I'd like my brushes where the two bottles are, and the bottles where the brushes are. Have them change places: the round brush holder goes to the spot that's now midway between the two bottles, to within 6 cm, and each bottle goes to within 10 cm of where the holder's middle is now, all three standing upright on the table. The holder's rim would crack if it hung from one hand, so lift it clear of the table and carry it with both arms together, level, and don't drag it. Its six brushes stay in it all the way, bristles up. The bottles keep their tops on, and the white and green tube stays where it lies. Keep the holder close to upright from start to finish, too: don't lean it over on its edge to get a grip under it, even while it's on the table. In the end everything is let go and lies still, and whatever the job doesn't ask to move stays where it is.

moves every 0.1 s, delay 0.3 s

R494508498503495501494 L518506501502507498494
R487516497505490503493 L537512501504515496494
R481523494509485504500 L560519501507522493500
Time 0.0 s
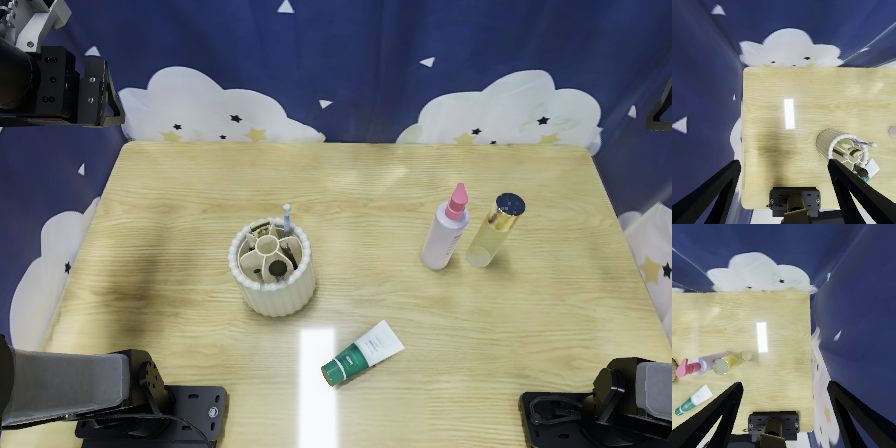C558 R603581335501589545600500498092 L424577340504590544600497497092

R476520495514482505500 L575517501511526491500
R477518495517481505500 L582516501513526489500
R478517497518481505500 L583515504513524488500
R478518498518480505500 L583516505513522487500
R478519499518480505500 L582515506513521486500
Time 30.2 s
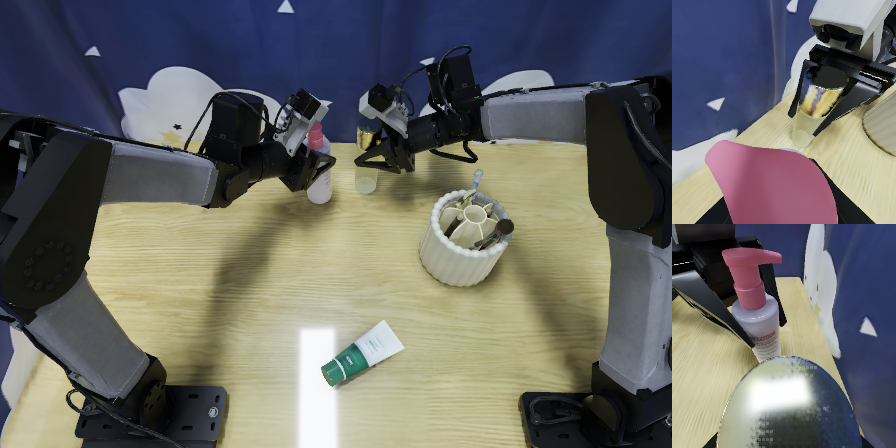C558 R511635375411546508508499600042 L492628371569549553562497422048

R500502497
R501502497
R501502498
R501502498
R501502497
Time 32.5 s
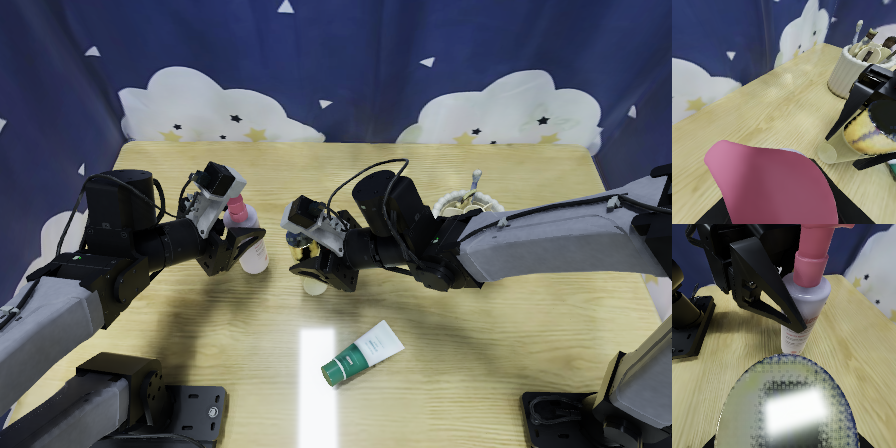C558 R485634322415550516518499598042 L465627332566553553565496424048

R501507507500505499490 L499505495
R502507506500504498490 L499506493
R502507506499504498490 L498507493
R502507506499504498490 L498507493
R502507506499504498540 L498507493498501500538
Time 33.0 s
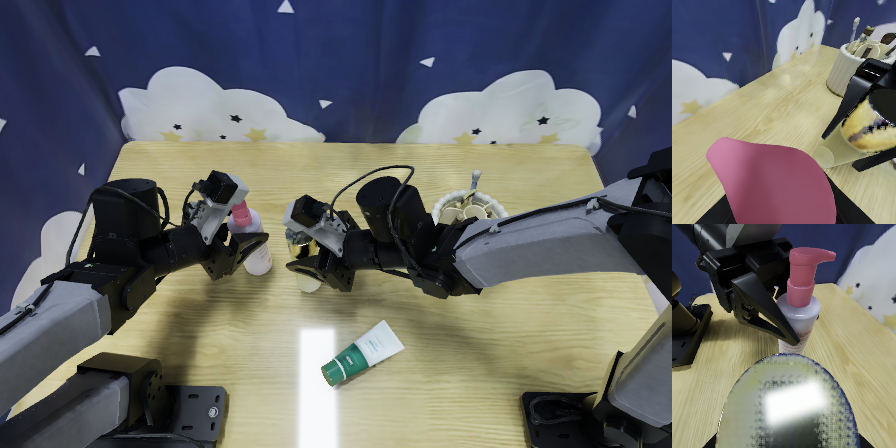C558 R484634323413545518520499598042 L466628333568549554563498422048

R502507505500503497540 L499507493498501501538
R501505503500502498534 L500506494498500501530
R497490501502500502506 L500501497
R496485501502499504500
R496485501502499504500
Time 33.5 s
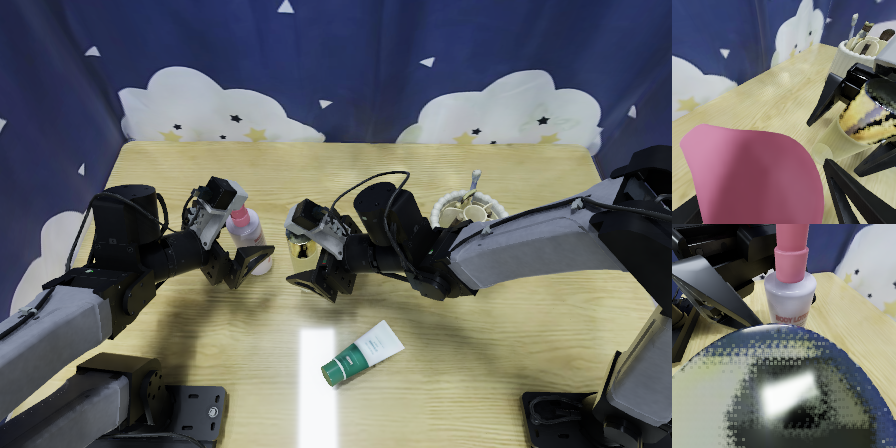C558 R485639325416549521524500597082 L466630331569549554563498422084

R496485501502499504500
R496486500502499504500
R508478497502499504500 L490491494
R521471494502499503500 L480483486
R536460489502499503500 L469468477
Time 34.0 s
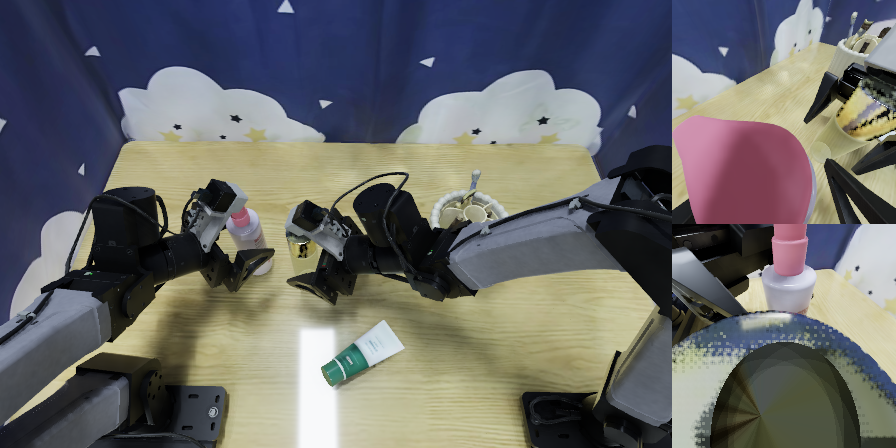C558 R486640325416550521524500597085 L466630331569550553563497422085

R546455487 L467457469500503499500
R544458487 L474454466498507498500
R537465485498497499500 L484459462496510497500
R527479485497496497500 L497470464494512496500
R522490485495495495500 L503475469495511494500
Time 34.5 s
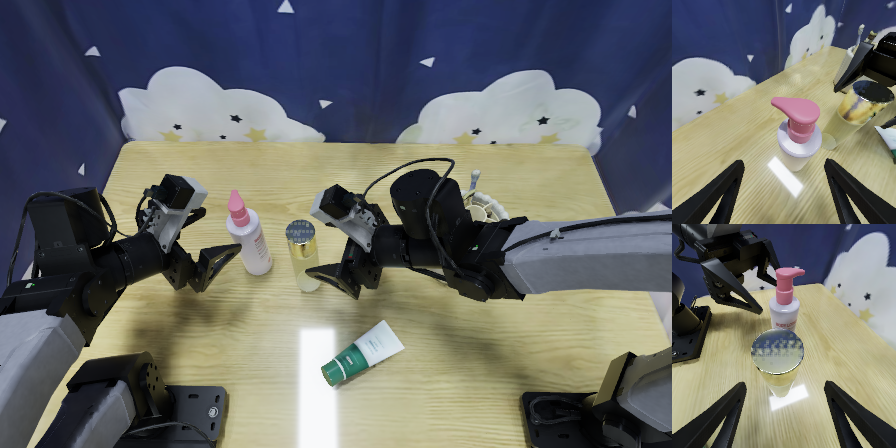C558 R496625323414545525527497596085 L452620327562549562569503428085

R514500489495495495500 L509483477497509494500
R507503492496496497500 L509487484499507494500
R501500494498496499500 L510490490500505495500
R499496496500496500500 L507490495500503495500
R499495497500496501500 L505489498501502496500
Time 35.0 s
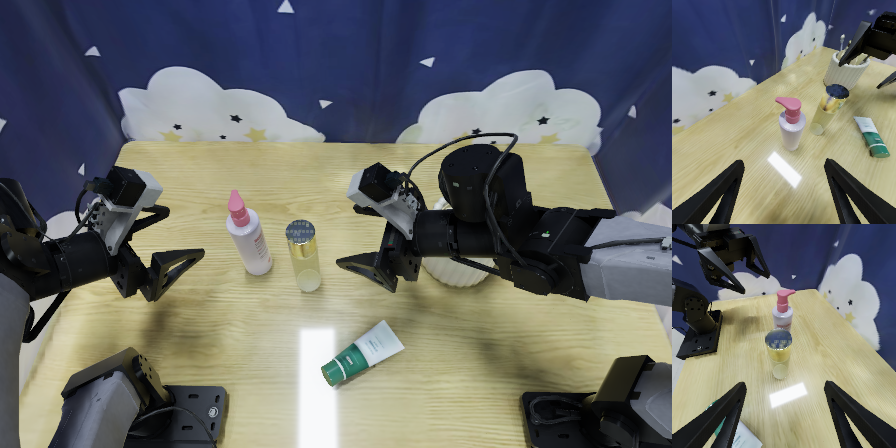C558 R506615320415546525527498596085 L447610319564552556565501424085

R498494498501496502500 L504489499501502496500
R498492499501497502500 L503490499501502496500
R498492500 L502494500500501497500
R498493501 L501498500
R498493502
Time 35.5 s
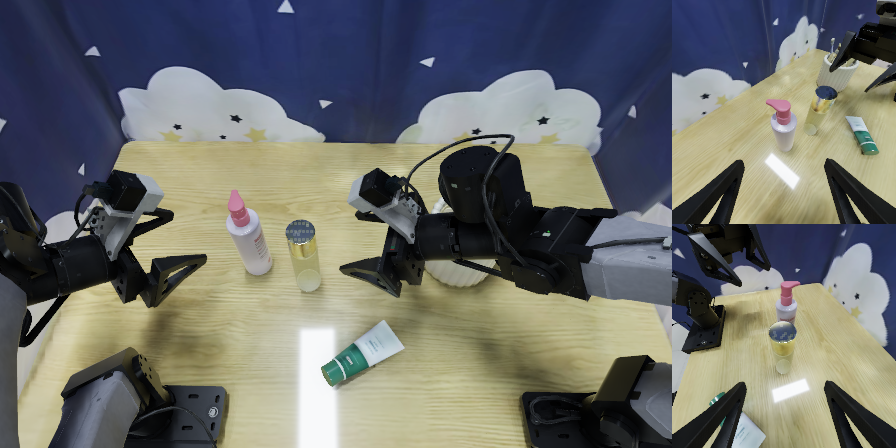C558 R506617319415548522525500597085 L448609317567550554563500422085

R499496502
R500498501
hold
hold
hold
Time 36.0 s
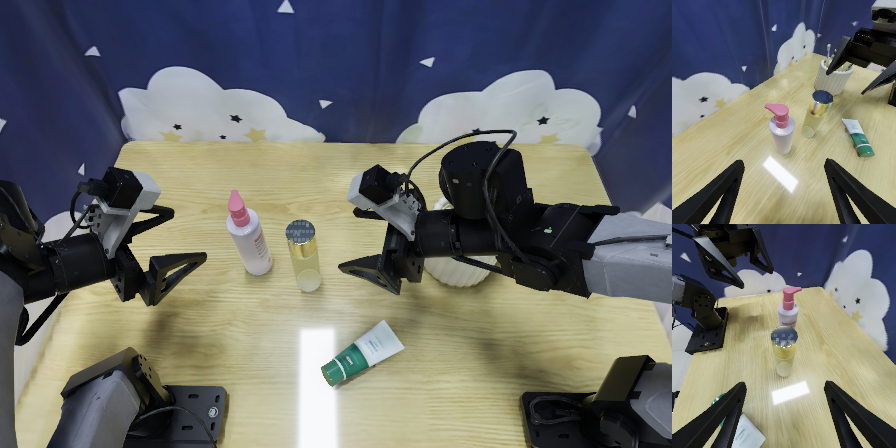C558 R506615319414547521523499597085 L449608317569549554562499422085

hold
hold
hold
hold
hold
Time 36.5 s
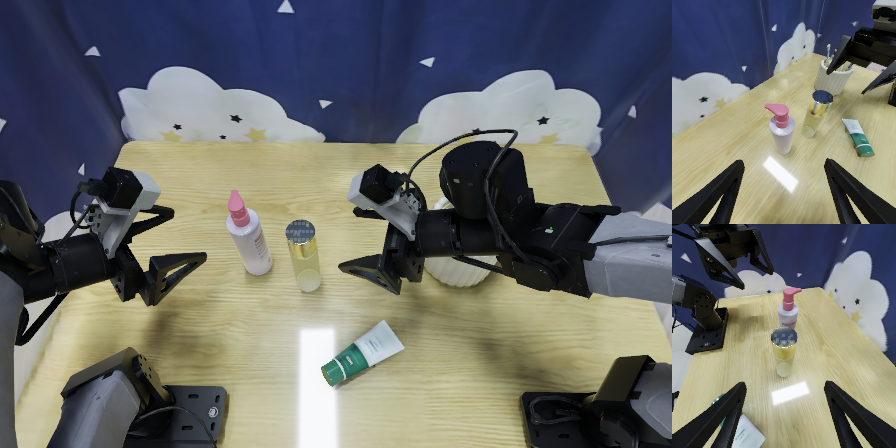C558 R506615319414547521523499597085 L449608317569549554562499422085

hold
hold
hold
hold
hold
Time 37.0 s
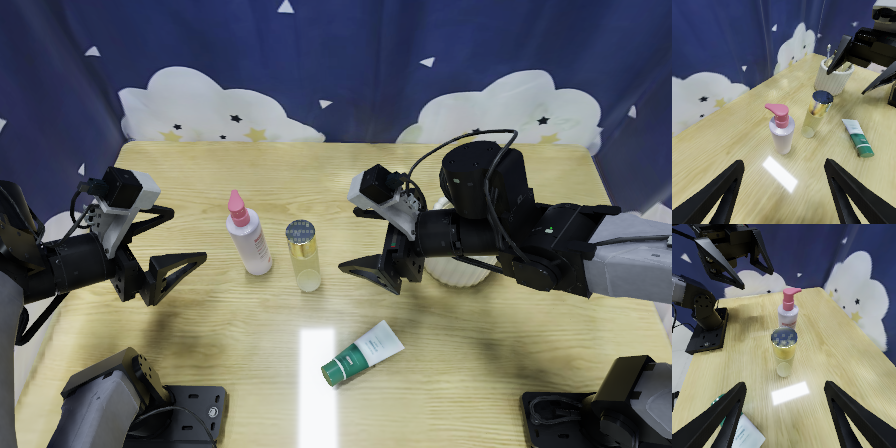C558 R506615319414547521523499597085 L449608317569549554562498422085

hold
hold
hold
hold
hold
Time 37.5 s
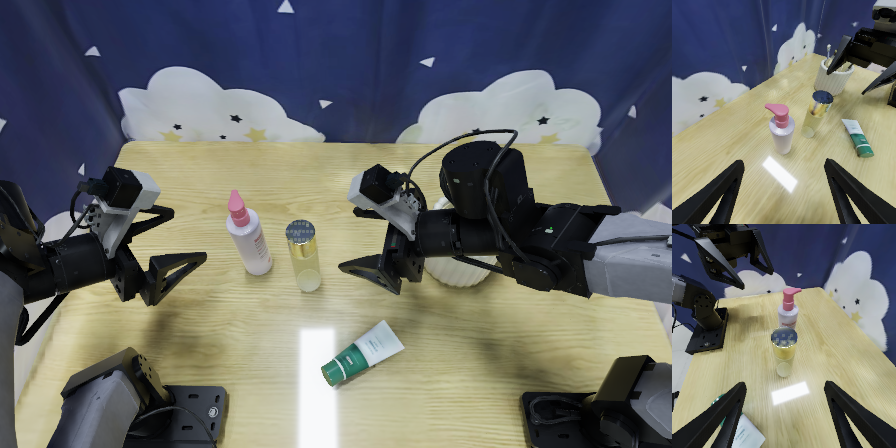C558 R506615319414547521523499597085 L449608317569549554562498422085

done
